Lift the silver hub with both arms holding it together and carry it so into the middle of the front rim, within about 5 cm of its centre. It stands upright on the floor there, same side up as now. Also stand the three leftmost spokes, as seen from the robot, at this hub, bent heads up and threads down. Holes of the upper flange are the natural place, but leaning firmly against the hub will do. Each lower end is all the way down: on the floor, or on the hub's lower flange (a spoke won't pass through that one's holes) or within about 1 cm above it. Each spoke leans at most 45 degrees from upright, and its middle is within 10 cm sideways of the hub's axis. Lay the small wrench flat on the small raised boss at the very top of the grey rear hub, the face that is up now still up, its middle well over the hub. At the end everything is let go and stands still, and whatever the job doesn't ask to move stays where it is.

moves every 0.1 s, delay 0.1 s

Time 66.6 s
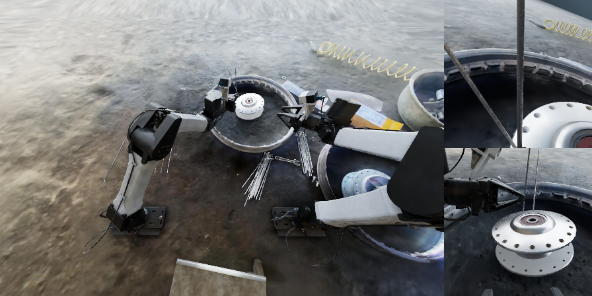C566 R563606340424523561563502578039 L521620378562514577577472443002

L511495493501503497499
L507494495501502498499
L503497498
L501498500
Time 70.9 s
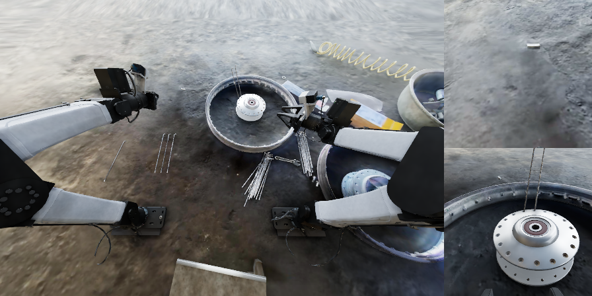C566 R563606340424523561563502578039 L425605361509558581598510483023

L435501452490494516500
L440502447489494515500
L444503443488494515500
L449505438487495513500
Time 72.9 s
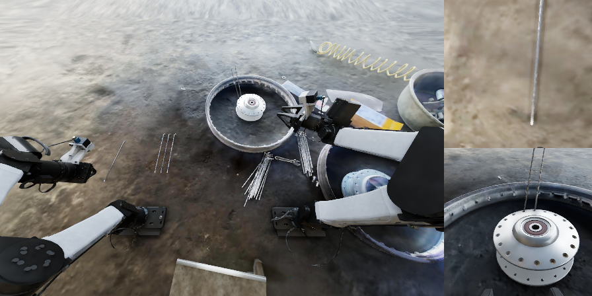C566 R563606340424523561563502578039 L373622277476595520597525493023

L501502498
L501502498
L501502498
L501502499
L501501499
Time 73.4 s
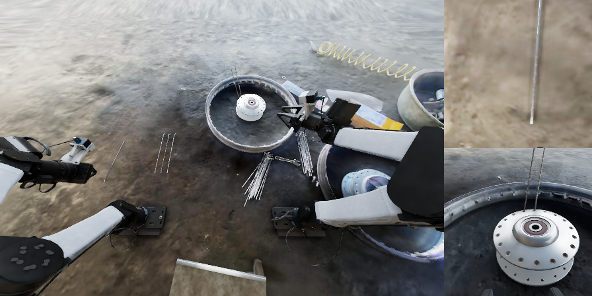C566 R563606340424523561563502578039 L373623276477595519597525493023

hold
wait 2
L500503504500500499500
L500507508498500497500
L500517517495500493500
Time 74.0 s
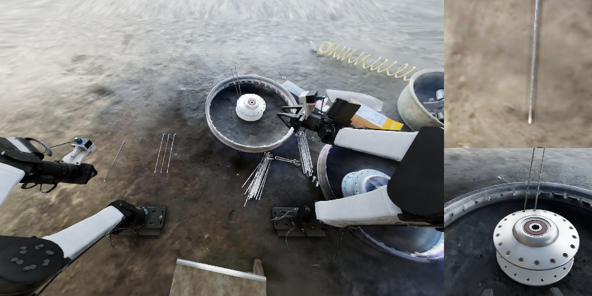C566 R563606340424523561563502578039 L373623276477596518597524492023

L499525526492500489500
L495526534492499488500
L492524537492497489500
L493521530494496491500
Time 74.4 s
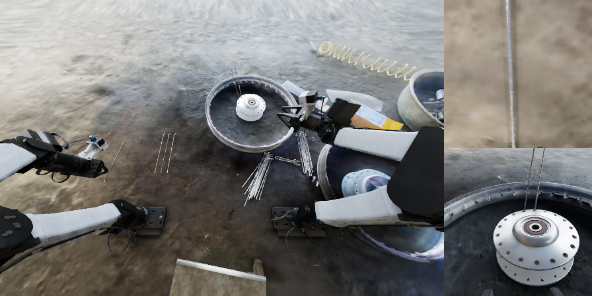C566 R563606340424523561563502578039 L375633282491599506599509486023

L496519522495496493500
L498514513496496494500
L498511509497497495500
L498507508498498496500
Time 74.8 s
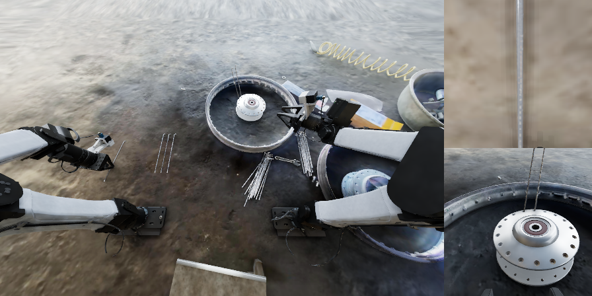C566 R563606340424523561563502578039 L374639287498600500599502487023

L500505506499498497500
L501505504499498497500
L502505504499498498500
L502505504499498498500
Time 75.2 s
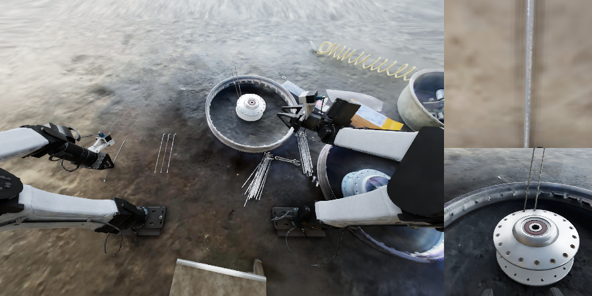C566 R563606340424523561563502578039 L373640288500600498599500488023

L502505504499498498500
L502505504
L501505504
L502505503
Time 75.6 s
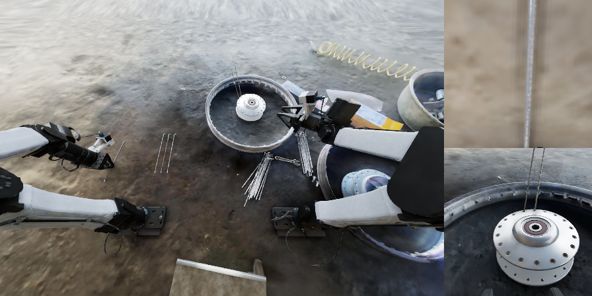C566 R563606340424523561563502578039 L373640288500600498599500489023

L502505503
L502505503
L501505504500500498477
L501505504500500498477
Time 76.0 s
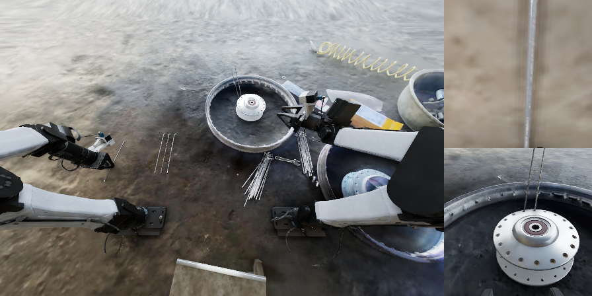C566 R563606340424523561563502578039 L372640288500600498599500489015

L504505502500500497493
L505505501
L505505501
L505505501
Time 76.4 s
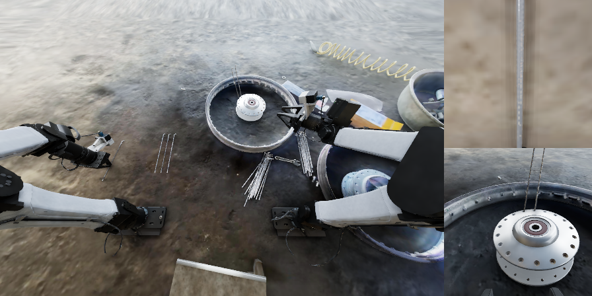C566 R563606340424523561563502578039 L372640288499600498599501489002

L505496501503500500499
L505488501505500502499
L505468501511500508499
L504448502517500514499
L501445503518500515499
L501454503515499512499
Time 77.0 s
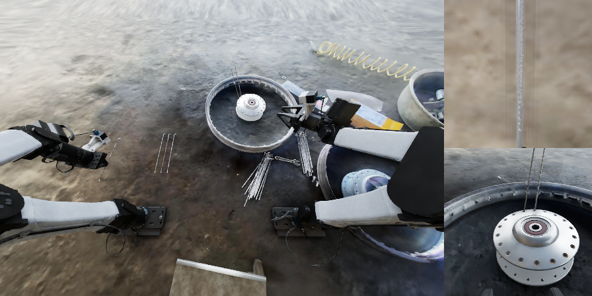C566 R563606340424523561563502578039 L373635288493600504599507489002

L503478501508499505499
L505494498
L505500498
L504498499
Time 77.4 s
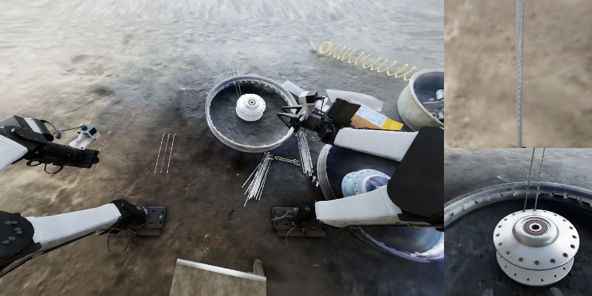C566 R563606340424523561563502578039 L372624289482597516598519490002

L503497500
L503497500
L503497499
L502498499
L501498499
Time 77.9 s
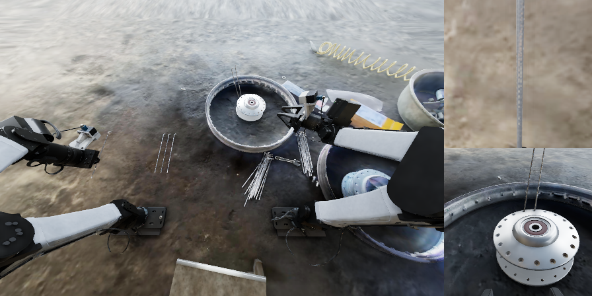C566 R563606340424523561563502578039 L373624289483597517598519491002

hold
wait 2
L500498506501501500499
L501495512503501501499
L503489529506502502499
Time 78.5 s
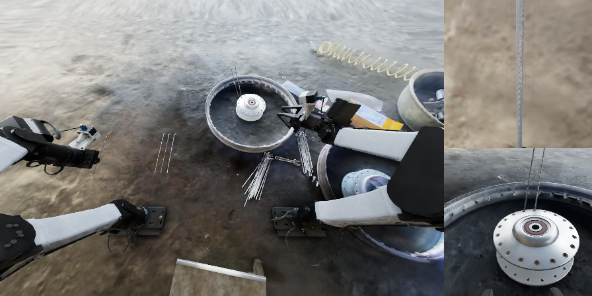C566 R563606340424523561563502578039 L374623289483597518598518491002

L503483544510502504499
L504473564516503505499
L504469577520502506499
L510466583522502504499
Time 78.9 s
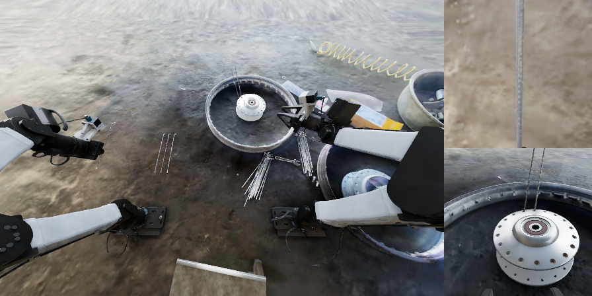C566 R563606340424523561563502578039 L377620297483596524597520488002

L515465585523502503499
L522465583524502501499
L527464583525502500499
L534464580525502498499
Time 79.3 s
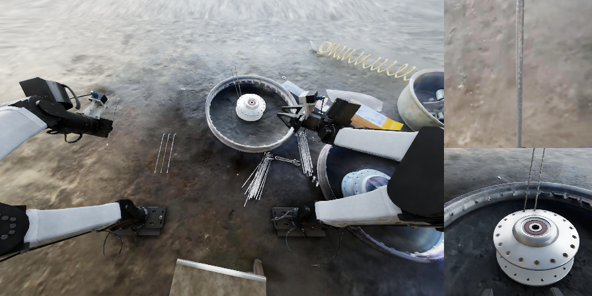C566 R563606340424523561563502578039 L386611323483588544596525486002

L538463578525502496499
L544462575526503495499
L548461572526503493499
L554462567525504492499
